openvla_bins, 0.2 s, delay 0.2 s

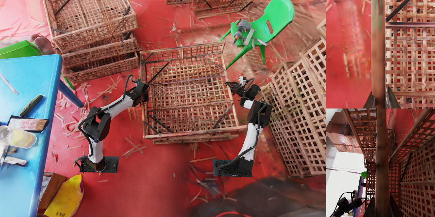R 475 -185 1206, -75 -59 30, 14 30 94, 17. L -136 -82 1114, 9 -13 99, 99 -12 -10, 14. Camera 1314, 0 -38 -92

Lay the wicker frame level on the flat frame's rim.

128 122 120 133 130 127 0 128 128 128 128 127 129 0
